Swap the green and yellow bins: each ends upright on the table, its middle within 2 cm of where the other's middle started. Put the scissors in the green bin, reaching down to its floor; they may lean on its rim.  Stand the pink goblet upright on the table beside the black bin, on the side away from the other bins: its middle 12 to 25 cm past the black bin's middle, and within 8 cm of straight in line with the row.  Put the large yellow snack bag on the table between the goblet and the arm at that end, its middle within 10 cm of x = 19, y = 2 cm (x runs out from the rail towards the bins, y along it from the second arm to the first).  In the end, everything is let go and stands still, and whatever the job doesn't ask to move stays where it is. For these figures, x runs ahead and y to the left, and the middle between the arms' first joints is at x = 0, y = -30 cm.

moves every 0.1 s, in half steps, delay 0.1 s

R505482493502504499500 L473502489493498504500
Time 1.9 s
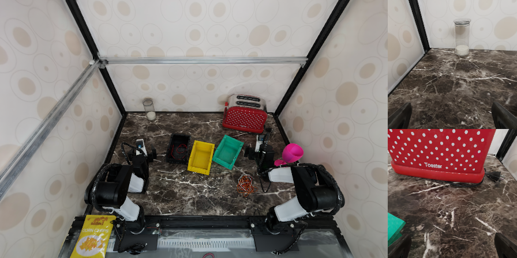C550 R593696383510543590599494491094 L435689376477516596597508522094

R511464485503508500500 L447504476485496507500
R522430474506514501500 L407506453476492512495
R533404465508520501500 L387514432463492515495
R538396455507524499500 L386534412450494515493
R542396453503526500500 L399550402439498511500
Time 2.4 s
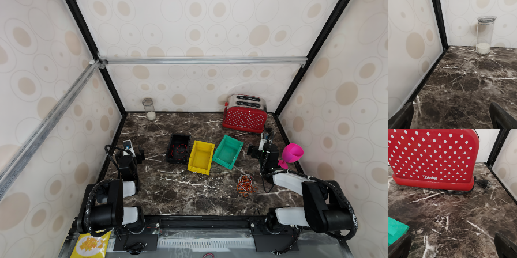C550 R595684379515538591599495486094 L416685369465521591593515533088

R551400448501528502500 L414560392433502503494
R555406441501530502500 L423558387432504499500
R571430426500532500500 L435550377432504493495
R581450415500534500500 L449548369433506488500
R590480408500534500500 L465544360434506482494
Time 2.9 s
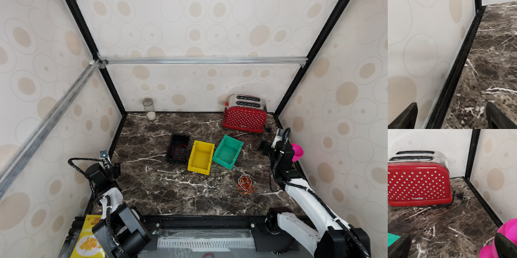C550 R605663369530531590595497469094 L391689345451548573587532537080

R589500406501530502500 L479540354437506477495
R578524415498524501500 L498536349439506470493
R562538428496516501500 L512534348441504466495
R536530452496506501500 L532534347443502456493
R523526468497500500500 L548532347445502452495
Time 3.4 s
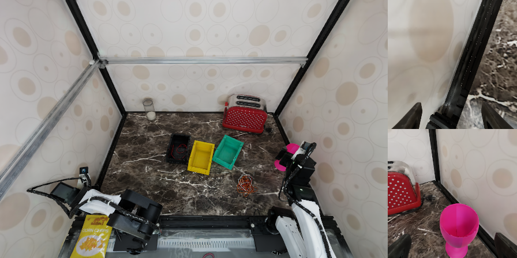C550 R623661351550526583585500448094 L380693313453577543587534534069

R506514485 L564530349448498447493
R496508495497492500500 L577526354453498443500
R491502502499492498500 L592524370460496439494
R493500504499494498500 L598518380465496438500
R496498501 L594512413474498446500
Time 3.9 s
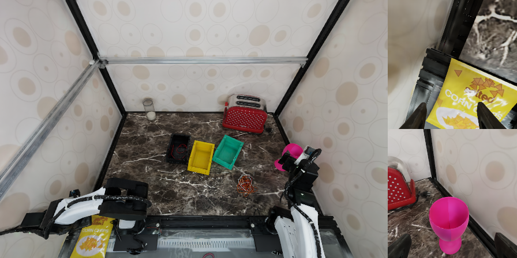C550 R625664348550527582585500448094 L387698283476596514592518536058

L584506436482500453500
L561500468490502466500
L541496484495504478500
L529494497499504486500
L521494501501502489500
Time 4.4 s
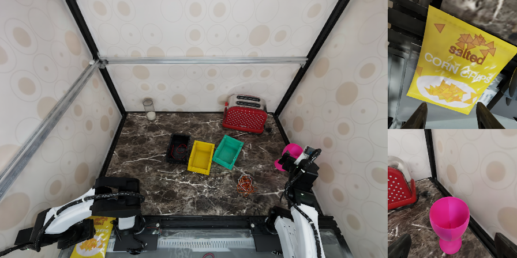C550 R625664348550527582586500448094 L396700272495600503593504537058

L520494502502502490500
L517494502502500490500
L517494502504500492500
L515494503502500493500
L515494503502500493500
L515494503502500493500
L517494504504500492500
L515494503504500492500
L515494503504500492500
L517494504504500492500
L515494503502500493500
R510516518 L506514508504500492500
R519534536 L498534510504500492500
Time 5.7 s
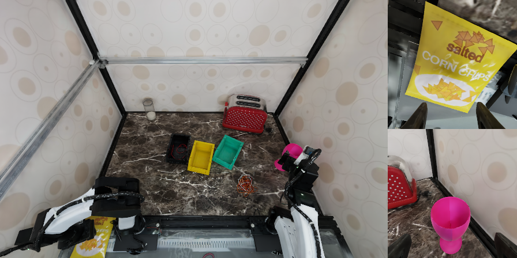C550 R625664348549527583586499449094 L396700272496600502593503536058

R527554555 L493554511502500493500
R531556565 L496568511502500493500
R533536571512498495500 L499562508
R537512576521498493500 L501554504
R533492571524498491500 L503532503
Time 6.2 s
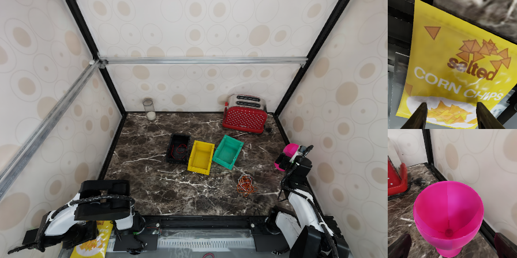C550 R631681357549538579586498448094 L395710273499600503594500535058

R529480564524498491500 L504516505
R518464544524498491500 L508514532502502496500
R513456531522498492500 L510512559502506496500
R508452522519498492472 L514512589503508495500
R506460516515498493472 L520510603505506493500
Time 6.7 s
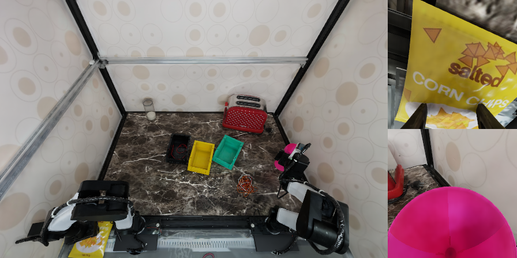C550 R634685365549534580586499449087 L393712277496600501595504531058

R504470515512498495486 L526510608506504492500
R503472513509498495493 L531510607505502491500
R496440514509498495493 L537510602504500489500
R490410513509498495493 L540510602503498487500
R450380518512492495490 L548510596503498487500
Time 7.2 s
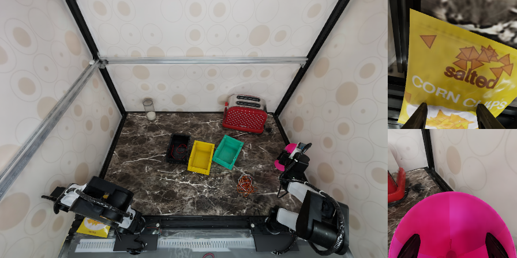C550 R634682365548533581586499449074 L394713299494600502598505518057

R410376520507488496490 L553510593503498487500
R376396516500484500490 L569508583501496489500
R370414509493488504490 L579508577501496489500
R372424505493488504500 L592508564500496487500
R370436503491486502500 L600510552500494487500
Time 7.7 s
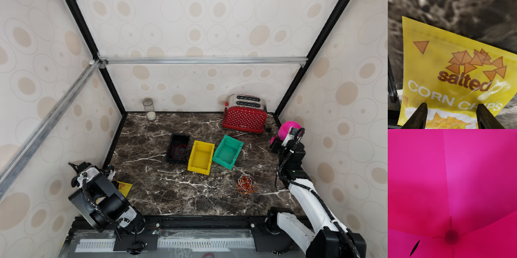C550 R611657371535524591593500464064 L403713319494600504599505509057

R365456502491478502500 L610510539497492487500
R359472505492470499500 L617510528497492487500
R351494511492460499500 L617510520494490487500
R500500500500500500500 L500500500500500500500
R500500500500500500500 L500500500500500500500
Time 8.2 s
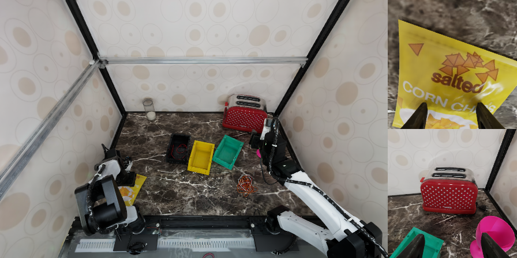C550 R581648372511527596599498489064 L420713331495600507600505503057

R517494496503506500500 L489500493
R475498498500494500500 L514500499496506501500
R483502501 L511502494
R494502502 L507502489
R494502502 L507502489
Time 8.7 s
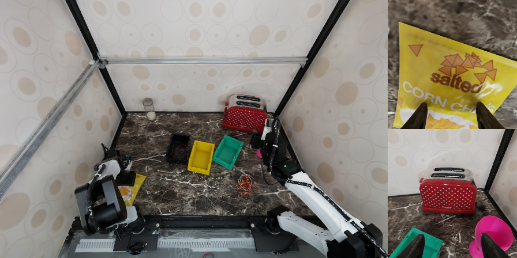C550 R583648372513527595599498487064 L418713332494599508600506503057

R494500502 L507502489
R494500502 L507502489
R494500502 L505502491496500498500
R494500502 L502500496499500498500
R494500502 L500500500500500500500
R496500501
R498496501
R500494500
R501494502 L502500496
R501494502 L502500496
R501494502 L502500496
R500494500 L502500496
R500494500
R500492500
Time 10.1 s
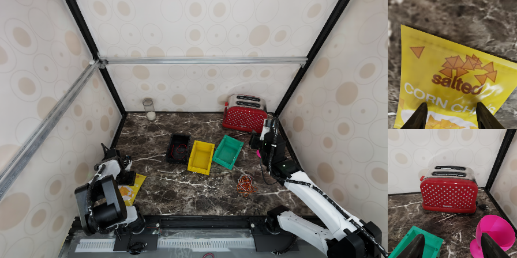C550 R582649372513528595599498487064 L418713332493599509600507503057

R501494502
R501492502
R501494502
R501492502
R501492502
R503492500
R506492498
R506492498
R506492498
R506492498
R504490499
R503492497
R502492499
R502492499
R502492499
R502492499
R502492499
R502492499
R503494500
R501496502
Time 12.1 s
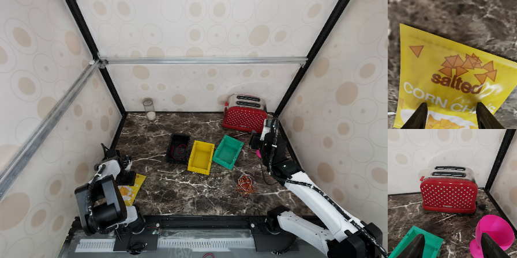C550 R582648372513527595599498487064 L418713332493599509600506503057

hold
hold
R514508499500502500504 L520504502
R529518497 L541510503497498497500
R555536491500506500512 L565510503495494494500
R569558487500508500510 L578510498493488488500
